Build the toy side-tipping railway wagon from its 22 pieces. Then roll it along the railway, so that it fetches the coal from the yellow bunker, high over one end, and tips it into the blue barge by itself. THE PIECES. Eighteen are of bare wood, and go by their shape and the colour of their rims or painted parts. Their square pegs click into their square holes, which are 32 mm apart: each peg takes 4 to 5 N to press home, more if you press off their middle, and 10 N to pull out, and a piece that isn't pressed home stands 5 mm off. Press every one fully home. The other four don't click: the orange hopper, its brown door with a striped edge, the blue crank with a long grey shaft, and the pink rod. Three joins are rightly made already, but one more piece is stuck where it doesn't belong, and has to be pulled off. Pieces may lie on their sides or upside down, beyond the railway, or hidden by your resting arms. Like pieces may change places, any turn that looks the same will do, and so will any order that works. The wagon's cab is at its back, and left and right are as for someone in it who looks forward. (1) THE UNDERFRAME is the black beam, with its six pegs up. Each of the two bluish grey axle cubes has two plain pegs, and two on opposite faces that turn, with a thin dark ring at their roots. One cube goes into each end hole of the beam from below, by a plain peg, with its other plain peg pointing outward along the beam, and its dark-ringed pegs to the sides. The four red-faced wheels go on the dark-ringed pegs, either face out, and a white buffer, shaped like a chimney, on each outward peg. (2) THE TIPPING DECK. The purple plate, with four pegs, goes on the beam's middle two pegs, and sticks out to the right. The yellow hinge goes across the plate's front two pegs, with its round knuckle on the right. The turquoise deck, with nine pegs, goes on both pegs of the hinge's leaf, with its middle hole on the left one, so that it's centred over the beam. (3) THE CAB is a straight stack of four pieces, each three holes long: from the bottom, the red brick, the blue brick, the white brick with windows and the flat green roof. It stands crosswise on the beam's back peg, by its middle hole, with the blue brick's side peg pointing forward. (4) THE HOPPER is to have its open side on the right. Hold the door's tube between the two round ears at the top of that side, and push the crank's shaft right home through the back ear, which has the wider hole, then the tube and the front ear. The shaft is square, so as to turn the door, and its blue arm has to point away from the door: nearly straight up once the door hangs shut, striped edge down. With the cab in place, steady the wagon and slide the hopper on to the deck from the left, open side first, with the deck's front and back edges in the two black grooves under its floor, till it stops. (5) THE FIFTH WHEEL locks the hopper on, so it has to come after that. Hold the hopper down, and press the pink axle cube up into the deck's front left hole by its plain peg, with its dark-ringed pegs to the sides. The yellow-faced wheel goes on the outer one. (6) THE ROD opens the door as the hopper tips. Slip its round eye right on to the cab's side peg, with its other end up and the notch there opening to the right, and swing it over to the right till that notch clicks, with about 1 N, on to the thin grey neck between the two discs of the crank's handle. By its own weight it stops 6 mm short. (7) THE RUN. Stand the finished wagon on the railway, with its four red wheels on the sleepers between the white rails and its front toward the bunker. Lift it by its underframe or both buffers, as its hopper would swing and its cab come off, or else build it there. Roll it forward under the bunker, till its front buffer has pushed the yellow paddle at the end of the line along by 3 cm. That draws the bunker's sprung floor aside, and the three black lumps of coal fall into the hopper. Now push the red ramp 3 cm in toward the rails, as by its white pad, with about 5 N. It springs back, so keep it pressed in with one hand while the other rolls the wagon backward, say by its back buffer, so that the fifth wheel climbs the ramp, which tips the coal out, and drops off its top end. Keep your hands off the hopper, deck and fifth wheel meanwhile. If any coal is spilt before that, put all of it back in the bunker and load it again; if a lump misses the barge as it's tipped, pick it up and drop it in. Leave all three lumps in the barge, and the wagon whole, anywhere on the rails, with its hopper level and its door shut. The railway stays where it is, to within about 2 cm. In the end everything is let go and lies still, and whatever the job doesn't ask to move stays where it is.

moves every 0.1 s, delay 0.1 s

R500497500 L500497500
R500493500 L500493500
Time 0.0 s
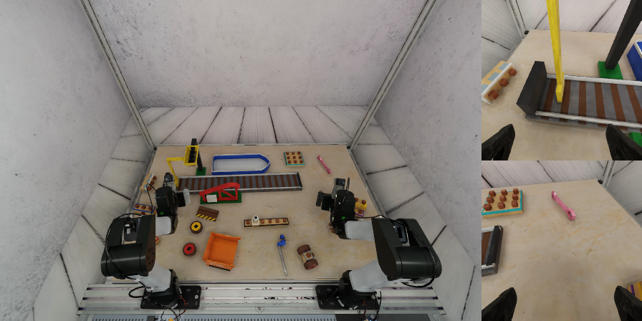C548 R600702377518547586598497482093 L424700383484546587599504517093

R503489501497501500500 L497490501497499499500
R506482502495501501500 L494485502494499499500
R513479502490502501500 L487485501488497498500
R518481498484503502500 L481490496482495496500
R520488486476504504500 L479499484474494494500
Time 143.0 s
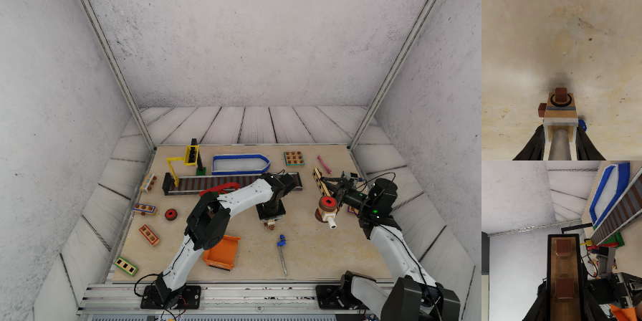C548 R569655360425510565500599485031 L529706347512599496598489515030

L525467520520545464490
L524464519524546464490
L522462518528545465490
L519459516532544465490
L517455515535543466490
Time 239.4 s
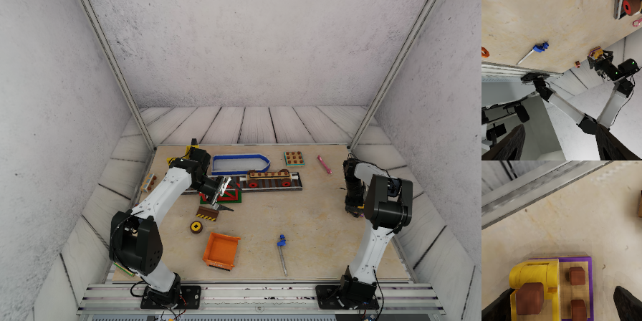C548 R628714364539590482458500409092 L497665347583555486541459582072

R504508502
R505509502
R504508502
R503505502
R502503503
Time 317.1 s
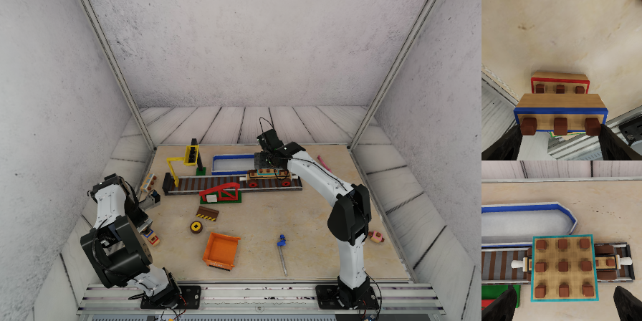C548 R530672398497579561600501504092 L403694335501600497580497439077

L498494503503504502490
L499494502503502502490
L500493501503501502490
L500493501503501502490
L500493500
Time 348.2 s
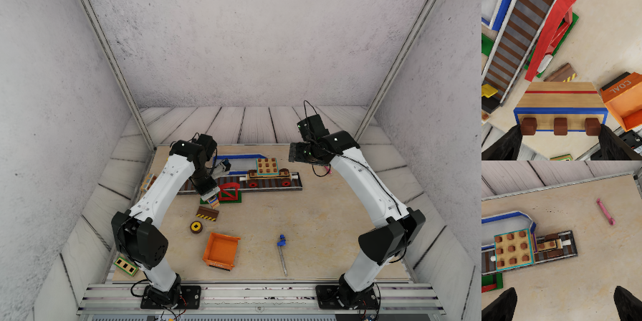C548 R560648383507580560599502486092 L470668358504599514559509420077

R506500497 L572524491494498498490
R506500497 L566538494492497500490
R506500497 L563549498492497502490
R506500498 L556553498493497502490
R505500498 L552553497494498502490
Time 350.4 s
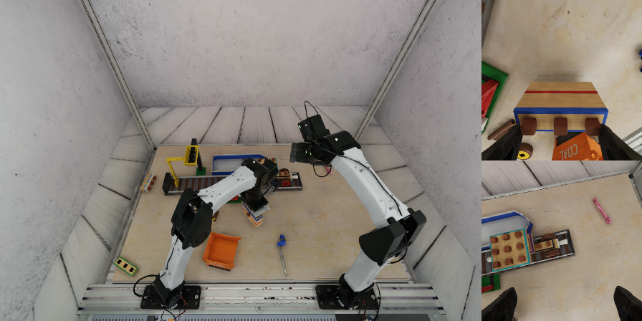C548 R562648383509580559599501484092 L510695353499600500557500418077

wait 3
L501507499
L501511499
L500514499
L499515498
L499514499
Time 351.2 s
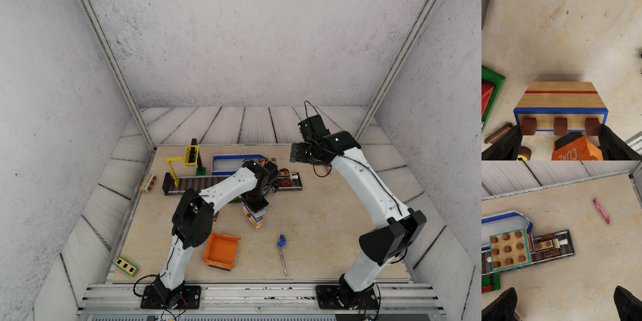C548 R562648383509580559599501484092 L510697353499600499557500418077

L500514499
L500512499
L499512499
L499512498
L499510498
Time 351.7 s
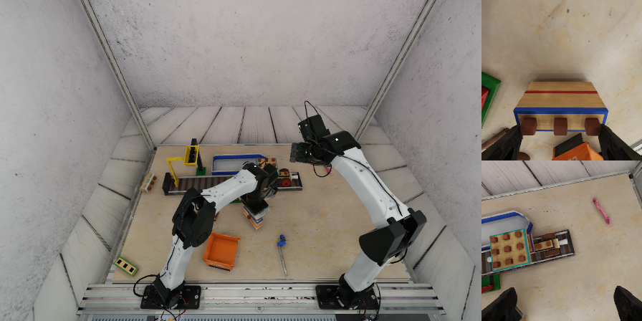C548 R562648383509580559599501484092 L511700353499600499557500418077

L499508498
L499506498
L498505497
L497505497
L497504497
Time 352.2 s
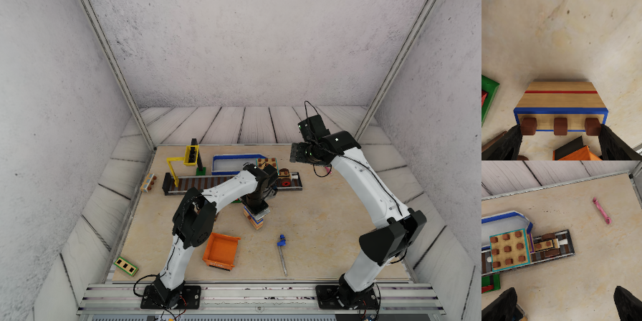C548 R562648383509580559599501484092 L511701353500600500557500418077

L498504497
L498504497
L498504497
L498504497
L497504497
L498503498
L498502499
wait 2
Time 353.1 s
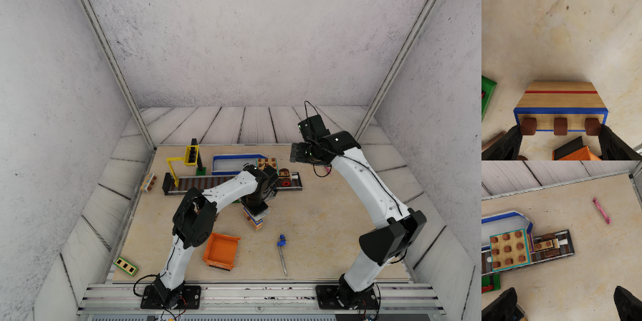C548 R562648383509580559599501484092 L511702353499600499557500418077

L499501499500501500516
L499501499500501500516
L499501499500501500514
hold
hold
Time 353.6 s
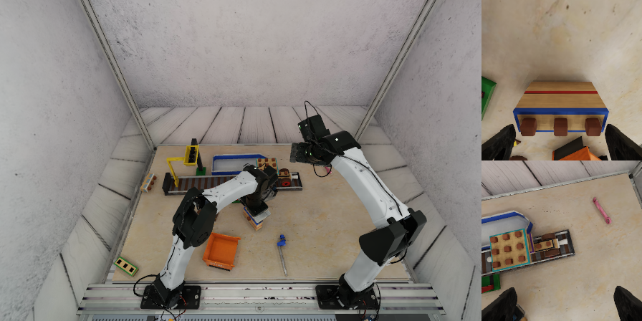C548 R562648383509580559599501484092 L511703353499600499557500418091

hold
hold
hold
hold
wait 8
R500500500501500501476 L500495500
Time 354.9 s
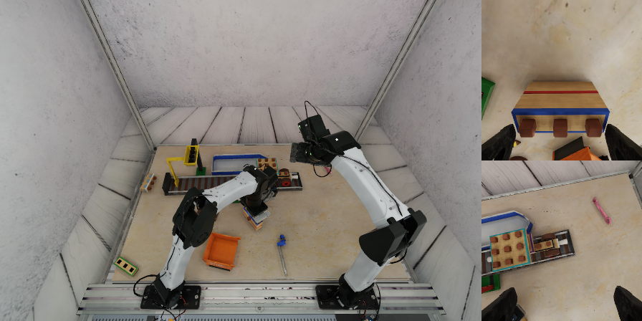C548 R562648383509580559599501484092 L510703353499600499557500418091

R500500500501500501476 L500492500
R500500500500500500486 L500483501
R499503501 L501474501
R491510500498497500500 L498464509502497498500
R484515499498494500500 L495459515503495496500
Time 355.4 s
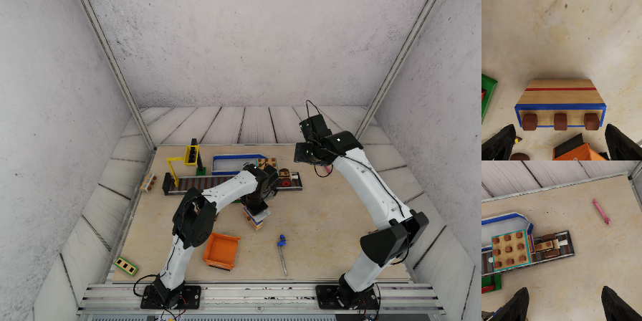C548 R562646382509579560599502483069 L511700353499600499556500417091

R465528494495487499500 L483457530505489492500
R448539489494481499500 L471456543506484489500
R432547481493475499500 L457453557509479486500
R427553476492471500500 L453450564512478484500
R428553469492470501500 L450449561514478484500
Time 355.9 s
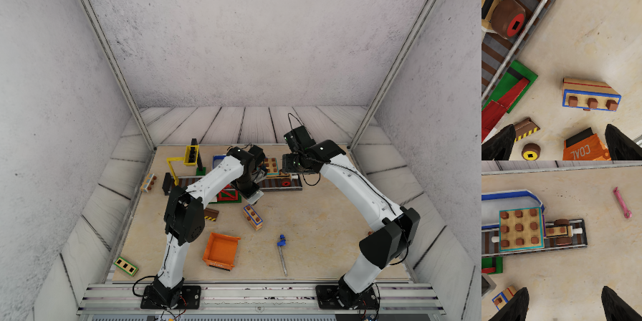C548 R549658377502584555600498500069 L502686367509599506569498428091

R430552465492469501500 L450448559516479483500
R433552458493469501500 L448446555518480484500
R435552453493469501500 L445444553519481485500
R444553452493471501500 L441442549521481486500
R450551454493473502500 L438440545522482487500
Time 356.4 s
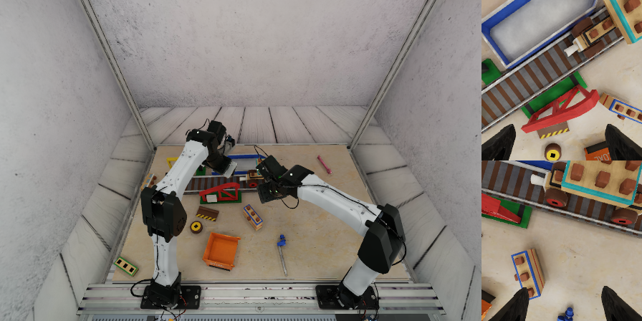C548 R525679361487590542593497536069 L478670388521594527586495450091

R462547466495478502500 L435439538522482488500
R470544477496483502500 L433436535523483489500
R478536489497489502500 L425438529523482493500
R484531496497493502500 L421439524523481495500
R488525497497495501500 L427440517523483496500
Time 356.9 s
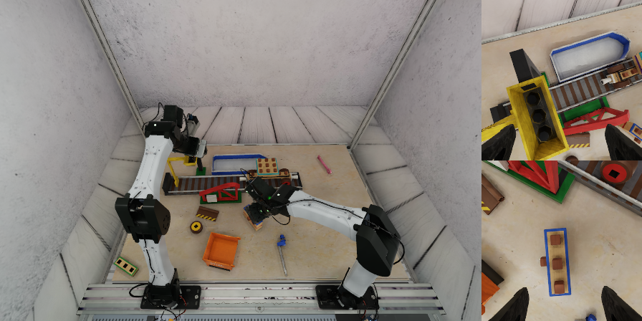C548 R515692351478591536584499554069 L450652399522583552596493472091

R491521495497495500500 L431438512524485497500
R494518494497495499500 L434455512520488499500
R495518493496495499500 L436473513516491501500
R496519492496496498500 L441506517508496504500
R497519492496496498500 L446533520502499505500
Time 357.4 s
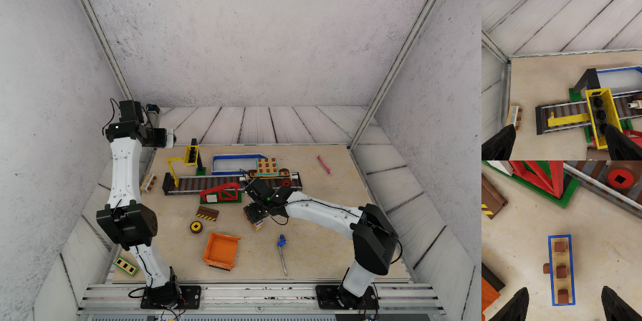C548 R513693352476590536584500555069 L422640402511572569599495490091

R497519492496496498500 L448558519496502506500
R497519492496496498500 L447572519493503506500
R497518492496496498500 L446577513492503505500
R497518492496496498500 L446575508493503505500
R497516493496497498500 L449573501495504505500
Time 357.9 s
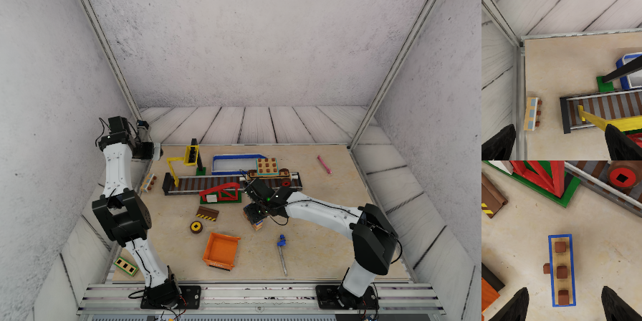C548 R513694352476590536583501555069 L403664403507580560600498491091

R497514494496497498500 L450572497495505504500
R496513494497497499500 L456572493496505503500
R496512494497497499500 L459571492496505503500
R497511495497497499500 L470563494498504502500
R497511494497497499500 L477553499500504502500
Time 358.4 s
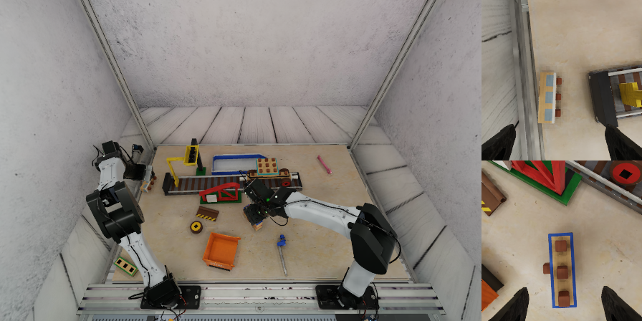C548 R513695351476590535583501555069 L387693396507587548599499487091

R497511494497497499500 L485536504503503502500
R497511494497497498500 L489525508504502501500
R497511495497497498500 L491514509504500501500
R497511495497497498500 L491509508504500500500
R497511495497497499500 L493509506
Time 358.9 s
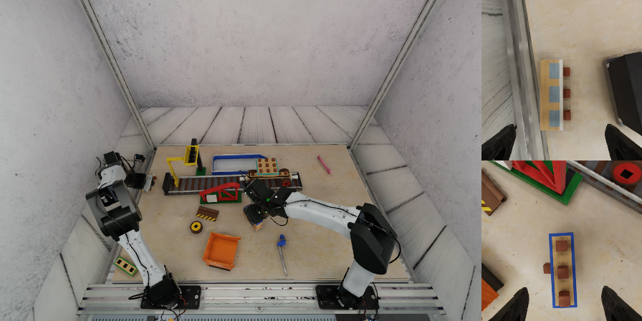C548 R513695351476591535583501556069 L384704395507588548599501484091

R497511495497497499500 L494509504
R497510495497497499500 L494509503
R498510495497498499500 L494510503
R498510495497498499500 L494510503
R498510495497498499500 L494510503
R498510495497498499500 L494510502
R498510495497498499500 L494510502
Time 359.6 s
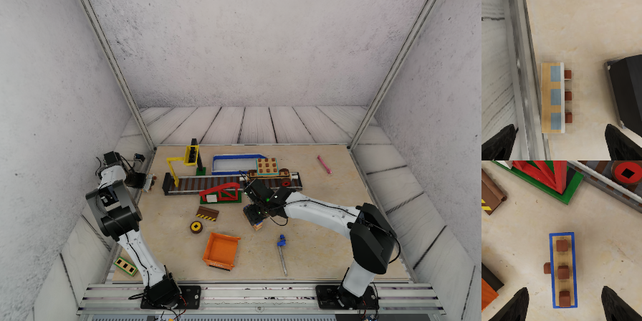C548 R513695351476591535583501556069 L384704396507587549599501484091

R498510495498498499500 L494510502
R498508496 L494510502
R499505497 L494509503
R499502499 L495508502
L496505502
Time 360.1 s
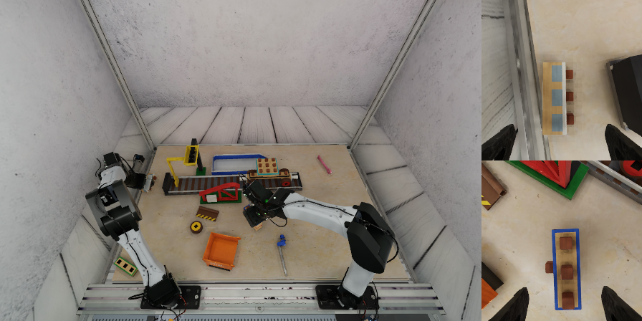C548 R513697350476591533582501557069 L383705396508587549599500484091

L498501503
L498500502
L498501502
L498501502
L498501502
L498501502
L498501502
L498501502
L498501501
L498501502
R498509502 L498510501500499500477
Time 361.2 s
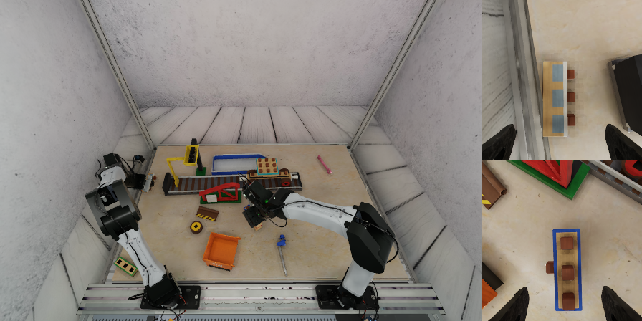C548 R513698350476591532582501557069 L383706396508587549599500484091

R497515504 L497518501500499500477
R496518505 L497522500500499500487
R496516506 L498522500
R496510507 L497517501
R496507507 L496512502
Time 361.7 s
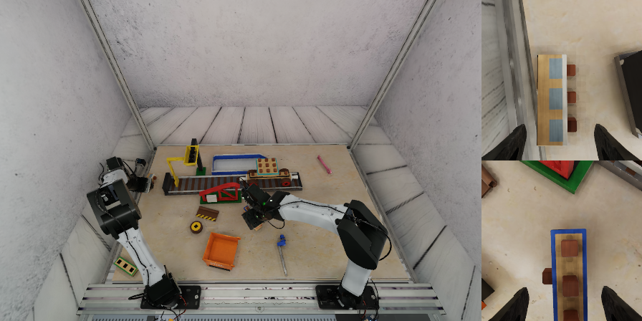C548 R512704350477592531582501558069 L384712396508587548599499484069

R497506507 L496511502
R498505506 L496509501
R499505505 L497510501
R499506505 L497510500500498500500
R499507505 L498512500
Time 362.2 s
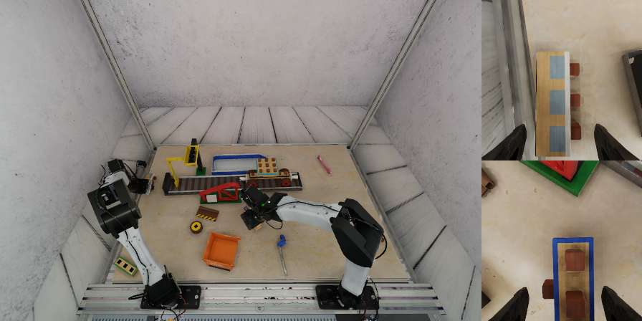C548 R511707351476592532581501558069 L383715396508587549599500484069

R500505505 L498510499
R501503504 L498507500
R501500503 L498504500
R501499503 L498503500
R501499503 L498503500
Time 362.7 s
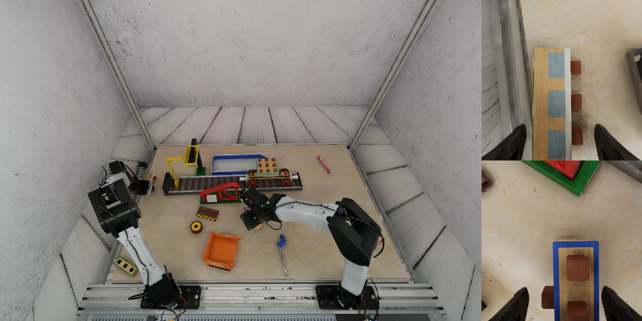C548 R510709352476592532581501558069 L383717396507586550599501484069

R502499503 L498503499
R501499503 L498503499
R501499502 L498503499
R501499502 L498503499
R502499503 L498503499
R502499503 L498503499
R502499503 L498503499
R501499503 L499502500
R502499503
R502499503
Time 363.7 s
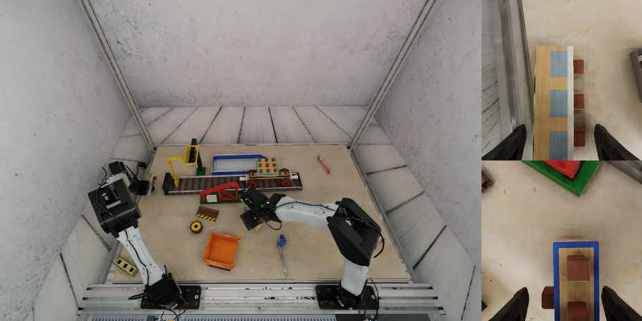C548 R510709352476592532581501558069 L383717396507587549599500485069

R501499503
R501499502
R501499502
R502499503
R502499503
R502499503
R501499502
R502499503
R502499503
R502499503
R501499502500500499460 L500499500500500500460
R501499503500501499460 L500499500500500500460
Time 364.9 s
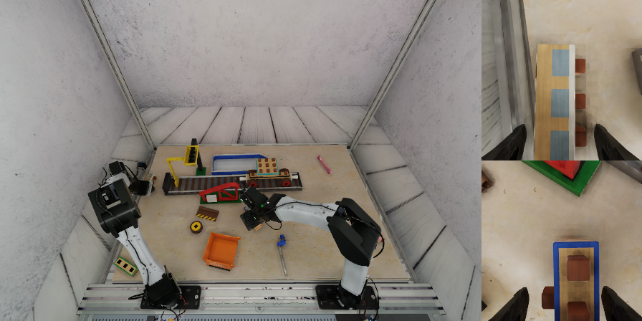C548 R510709352476592532581501558061 L382718396507587549599500486060

R501499503500501500460 L500499500500500500460
R501499502500501500460 L500499501500500500460
R501499502500500500460 L500499501500500500460
R501499502500500500460 L500499500500500500460
R501499502 L501499501
